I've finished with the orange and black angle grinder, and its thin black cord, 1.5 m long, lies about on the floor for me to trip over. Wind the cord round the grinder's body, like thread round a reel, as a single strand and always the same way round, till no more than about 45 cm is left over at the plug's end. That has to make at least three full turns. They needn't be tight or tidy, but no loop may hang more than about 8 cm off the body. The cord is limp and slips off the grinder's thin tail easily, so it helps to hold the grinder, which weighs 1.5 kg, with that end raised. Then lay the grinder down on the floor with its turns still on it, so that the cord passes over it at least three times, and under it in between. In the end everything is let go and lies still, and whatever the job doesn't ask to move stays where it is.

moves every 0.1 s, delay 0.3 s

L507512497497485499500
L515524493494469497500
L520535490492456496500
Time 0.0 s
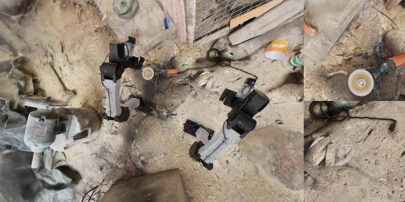C602 R561704254516589542592502461094 L435702308517588544593501463095

L516535491493446495500
L511532493494440495500
L511533495494437496500
L512537494493437497500
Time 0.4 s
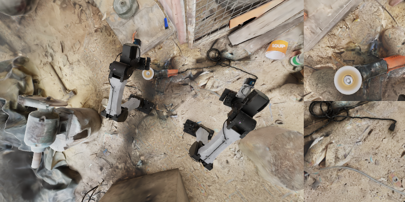C602 R561704254516589542592502461094 L442711305509592538598497482095

L512540491492437498500
L510539487491438498500
L510538485491438498500
L510538483490439499500
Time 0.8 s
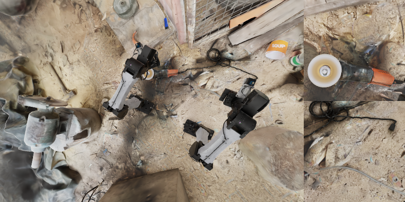C602 R561704254516589542592502461094 L450722304495595531593493535095

L512539480489440499500
L506528481491456500500
L500515483493472501500
L495505487496485502500
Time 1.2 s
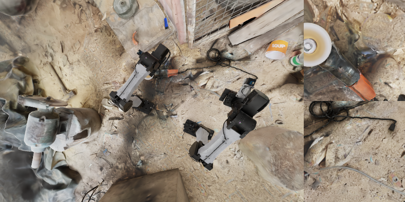C602 R561704254516589542592502461094 L457733302486598517560494580095

L493502489496492503500
L493502489496496504500
L493502489496498504500
L493502490496499504500
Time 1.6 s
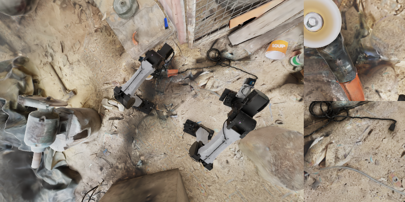C602 R561704254516589542592502461094 L460738301485598509535496594095

L493502491496500503500
L495501494497500503500
L497500497
hold
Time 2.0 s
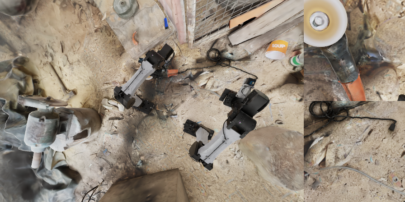C602 R561704254516589542592502461094 L459739299483598507532498595095

hold
hold
L501500502
L501500502
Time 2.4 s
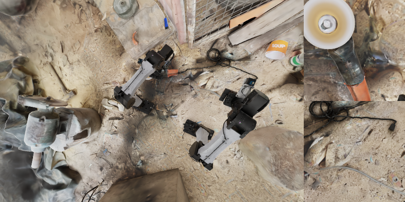C602 R561704254516589542592502461094 L457739298481598505531501595095

L501499502
L501499502
L501499502
L501499502
L501499502
L501499502
L501499502
L501499502
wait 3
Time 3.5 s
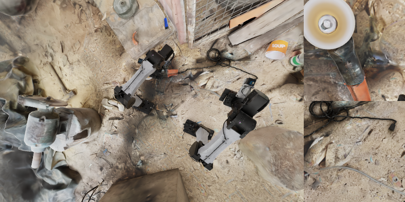C602 R561704254516589542592502461094 L458739298481598504531502595095

hold
L498515499502502503500
L496529498504503507500
L494540495504504510500
L493543497506503510500
L494543501507502509500
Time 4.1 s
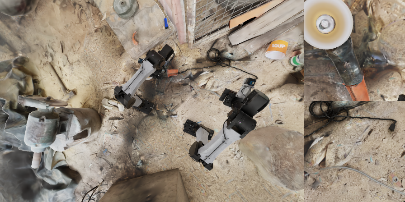C602 R561704254516589542592502461094 L458741298480598506532501595095

L495538503507501508500
L497537504506500505500
L499536505505499502500
L498536503503498500500
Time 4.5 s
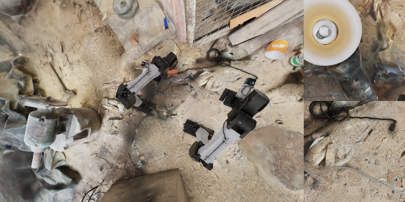C602 R561704254516589542592502461094 L456754295470595509538503592095

L499534503503498500500
L499529502502498500500
L499519502
L498516501
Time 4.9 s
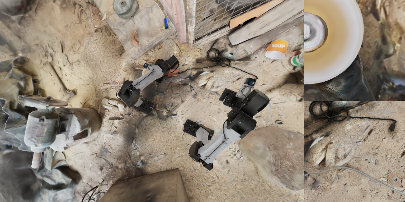C602 R561704254516589542592502461094 L455765296467594512539502592095

L497515499
L495516497
L494515496500498501495
L494514497500498501495
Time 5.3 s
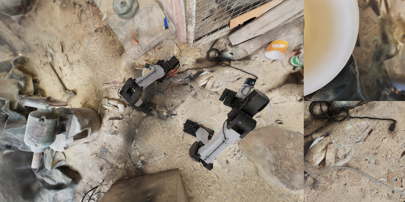C602 R561704254516589542592502461094 L456770297468594513538500592095

L495513497
L495513497
L494510496
L493507496
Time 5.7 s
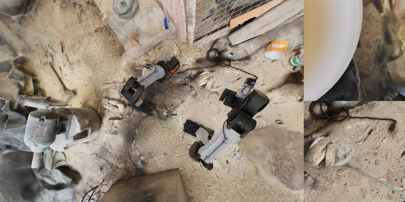C602 R561704254516589542592502461094 L457774297468594514538499592090

L493505495
L493505495
L492505495
L492504495499499502492
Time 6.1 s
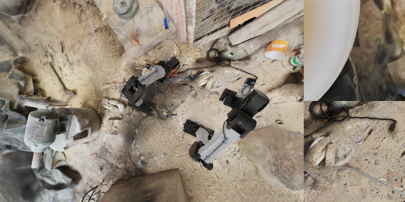C602 R561704254516589542592502461094 L457775298469594514538499592090

L494503496500499502492
L496501498
hold
hold
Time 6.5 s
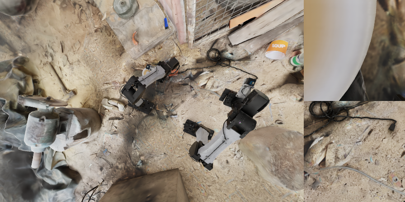C602 R561704254516589542592502461094 L456776296468594513538500593085

hold
L500499500500500499494
L501500500500500499494
hold
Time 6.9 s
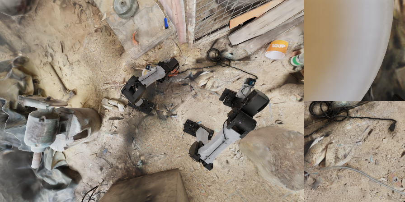C602 R561704254516589542592502461094 L455777296466593513537500593083

hold
hold
hold
L500499500500500500460
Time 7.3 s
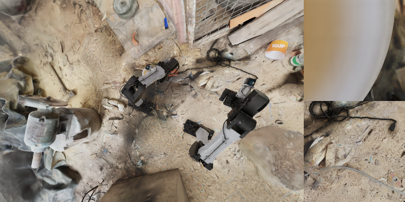C602 R561704254516589542592502461094 L455777296466593514537500593077

L500499500500500500460
L501499502500502500460
L502499504502501500460
L502499504502501500460
L502499504502501500460
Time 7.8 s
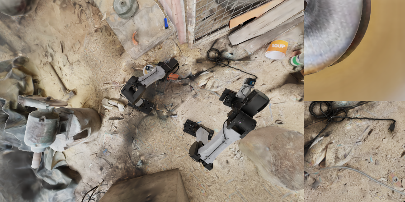C602 R561704254516589542592502461094 L455777295467593512537501593055

L501499505502506500490
L501499505502512500490
L502499505502520500490
L502499506502526500490
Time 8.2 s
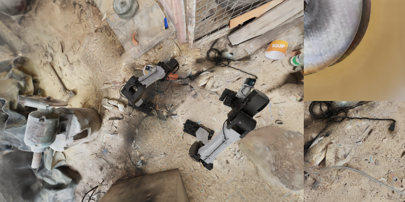C602 R561704254516589542592502461094 L455777295467593512537501593055

L501499507502528500490
L501499508502529500490
L500499509503529501490
L500499510503528501490
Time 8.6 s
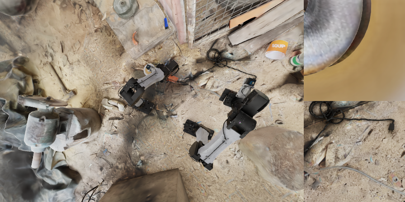C602 R561704254516589542592502461094 L455777295469594516549501587055

L499499511504520502490
L498499512504513502490
L497499512504507502490
L497499512505504502490
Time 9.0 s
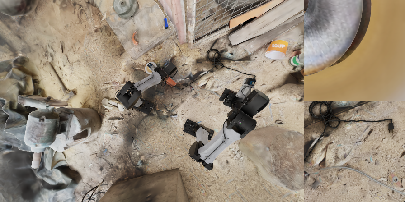C602 R561704254516589542592502461094 L456777293476595522570501571055

L496499512505502502490
L496499512505501501490
L496499512506501501490
L496499512506501501490
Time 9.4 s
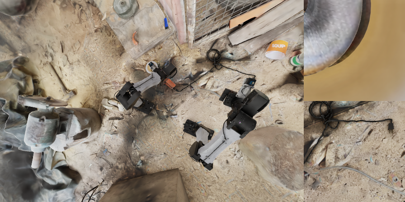C602 R561704254516589542592502461094 L456777293478595523577503564055

L496499512506501501490
L496499512506500501490
L496499512505500501490
L496488512505500501490
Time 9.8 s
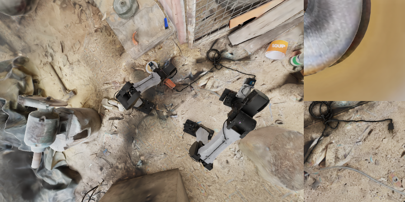C602 R561704254516589542592502461094 L456777293478595523578503563055

L496476511506500502490
L497461512507500499490
L497445513509500496490
L498425514512499492490
L502410517515499487490
L505403519520498479490
L505401519524497473490
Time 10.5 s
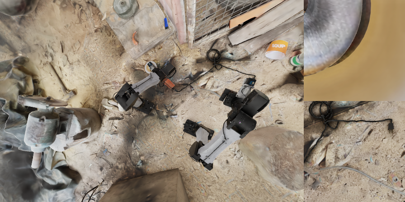C602 R561704254516589542592502461094 L455773293478595523577503564055

L505401517526497468490
L508399517527497465490
R488508503507491501500 L513395522530498462490
R477517506514481502500 L519387527534498458490
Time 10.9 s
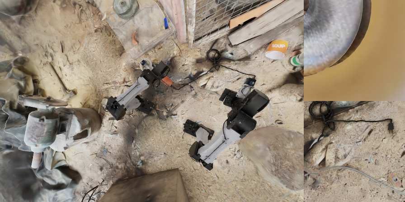C602 R561704254516589542592502461094 L453752295493594535573481566055

R466522507520473503494 L523379530537498455490
R463516513526469502494 L525371532540498452490
R463512519529466501493 L527364533542498451490
R463512521530465501500 L528357534545498449490
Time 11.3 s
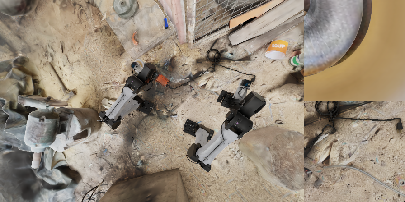C602 R557709253510588546595506469093 L449736294510588546562458567055

R462511521530464501494 L529348535549498448490
R461510520531464501500 L529338535552499446490
R460509518532464501495 L527327533555499445490
R459509516533464501500 L525315531559499443490
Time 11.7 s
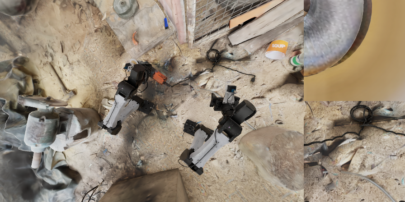C602 R546719255490576564599515499085 L448724296525578557544438565055

R460509515533465501495 L522305527562499443490
R462508515533465501500 L520295521565499442490
R466511517529471502495 L516283517569498439490
R475504513522480501500 L513291512566499444490
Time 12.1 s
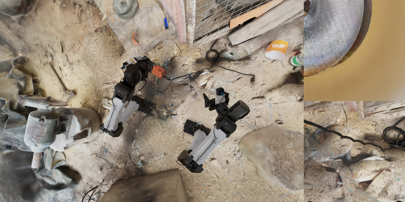C602 R536726258468560573594516529080 L449714302534566567524425562055

R478507513519485501500 L510276510570498440490
R486498511516490500500 L509282506569499443490
R489498507511493501500 L507287504567499446490
R495494504507496502500 L506291502566500449490
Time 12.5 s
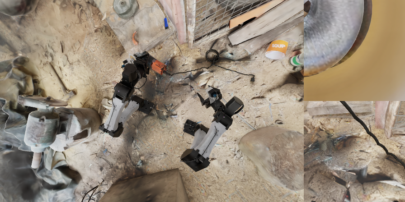C602 R526734262446542573582508557074 L452706307539553575508417555055

R491506508506497504500 L506295500565500451490
R486521513505497506500 L505299498564501452490
R483532517504497507500 L504302497563501454490
R487530523506499506500 L504305496562501455490
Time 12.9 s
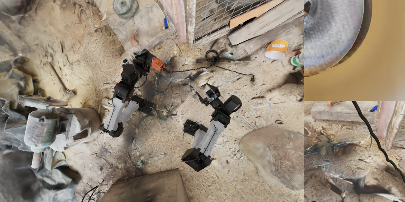C602 R524735265443535574579499561074 L453702309541548578501414552055

R495512521509500502500 L503307494562501456490
R501498516509501499500 L503308493561501457490
R504488511509501498500 L502310492561502458490
R501491506506500498500 L502311491561502459490
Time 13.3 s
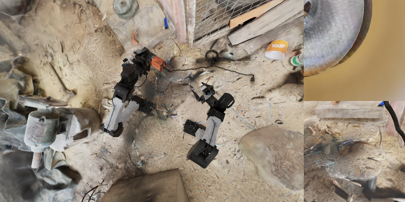C602 R519746267438532571577507564074 L454700310541545579497413550055

R499495503 L502312490560502459490
R499498501 L501313490560502460490
R498499500 L501314489560502460490
L501315488560502461490
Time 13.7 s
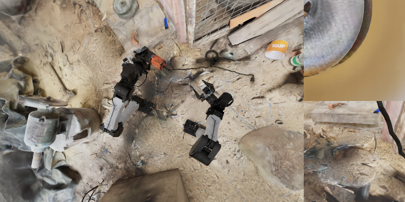C602 R519747271439528574578502563074 L454699311541543581495413549055

L501316488559502461490
L501316487559503461490
L501317487559503462490
L501318487559503462490
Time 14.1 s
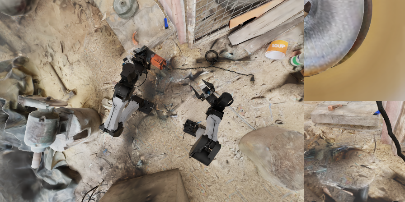C602 R519746271439527574577501563074 L454698311541541581493412548055

L501318486559503462490
L501319486558503463490
L501319486558503463490
L501320485558503463490
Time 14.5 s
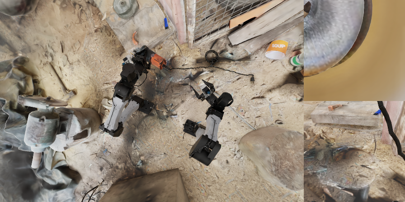C602 R519746271439527574577501563074 L454698312541541582492412547055

L500323486558503464490
L500332486556503466490
L499348486552502469490
L499365488547502473490
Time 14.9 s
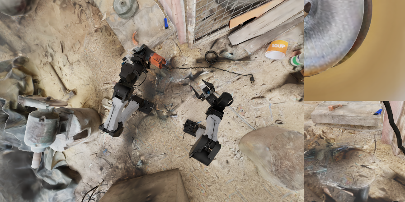C602 R519746271439527574577501563074 L454693312542536583489411544055

L498379488543502476490
L496386488540501478490
L496388488540501479490
L496387488540501479490
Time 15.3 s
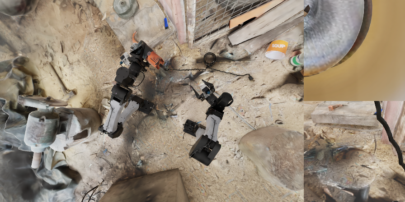C602 R519746271439527574577501563074 L455681312545521587480408533055

L496387488540501479490
L496389488540501480490
L496395489539501480490
L497407491536501482490
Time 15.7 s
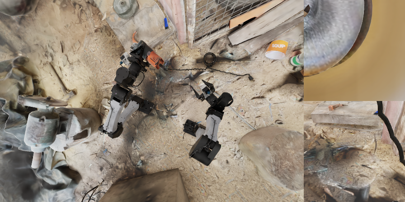C602 R519746271439527574577501563074 L455680312545520587479408533055

L498421493532501484490
L498433495527500486490
L499442497524500488490
L498447498522500489490
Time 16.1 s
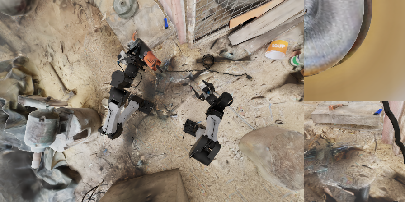C602 R519746271439527574577501563074 L454668310547507588473406522055

L498451498520500490490
L498454498519500490490
L498457498518499491490
L498458498517499491490
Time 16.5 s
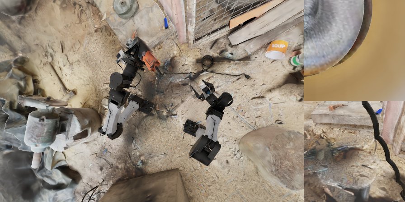C602 R519746271439527574577501563074 L455664310548500588470406516055

L497459498517499492490
L498459498517500492490
L498459497517500492490
L498458497517500492490
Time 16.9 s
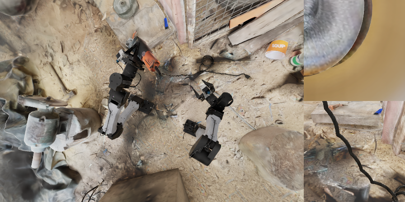C602 R519746271439527574577501563074 L455663309548498588469406515055

L498457496518500492490
L497457495518499491490
L497456494518500491490
L497456495518500491490
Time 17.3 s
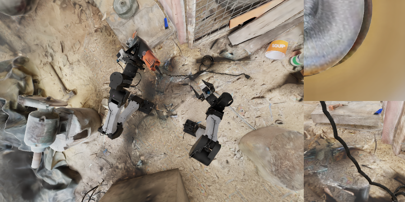C602 R519746271439527574577501563074 L455663310548499588469406516055

R485502512506499496500 L497456495518500491490
R470503524512498491500 L498456494518500491490
R462504534516499489495 L497456494518500491490
R469499543520503488495 L497457494518500491490
R479492548522505489493 L497456495518500491490
R483488550522506490500 L498456494518500491490
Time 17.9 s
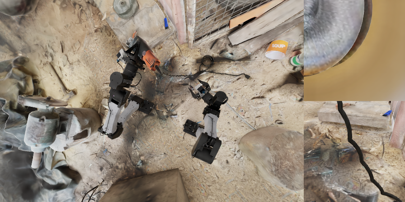C602 R513748272435527572574498567074 L455664310548499588469406516055

R489483548519506493475 L497457494518500491490
R491481544516506496477 L497456494518500491490
R497483531511506498473 L497457495518500491490
R501488521507505499484 L497456494518500491490
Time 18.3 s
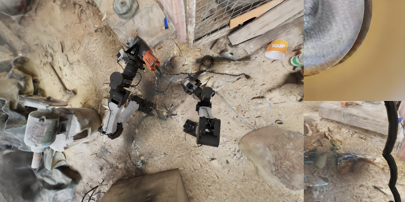C602 R499753283435525571569481570060 L455664310548499588469406516055

R504490514505505500464 L497457494518500491490
R505491512504504500472 L497457494518500491490
R504492510503503500490 L497457494518500491490
R503492510503502500500 L497457494518500491490
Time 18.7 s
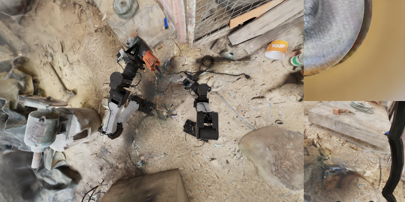C602 R496751290437521575570473567028 L455663310548499588469406516055

R503492509503502500500 L497457494518500491490
R503493509503502500500 L497457494518500491490
R503494508503502500500 L497457495518500492490
R502495507502502501500 L498458495518500492490
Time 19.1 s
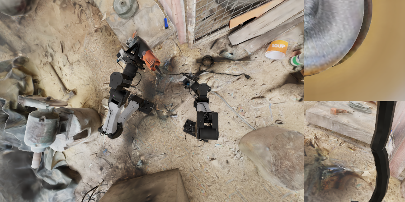C602 R497750291438521576570472565000 L455663310548499588469406516055

R502497505 L498458496517500492490
R501499503 L498458496517500492490
L498458496517500492490
L499458496517500492490
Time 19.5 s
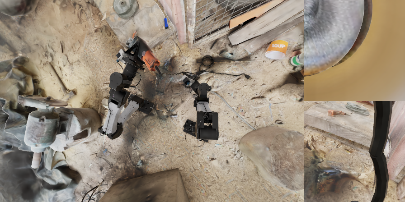C602 R497749292439519577571471564000 L455663310548498588469406515055

L498458496517500492490
L498458496517500491490
R510499488500500499514 L498458496517500491490
R521498475501500499509 L499458496517500491490
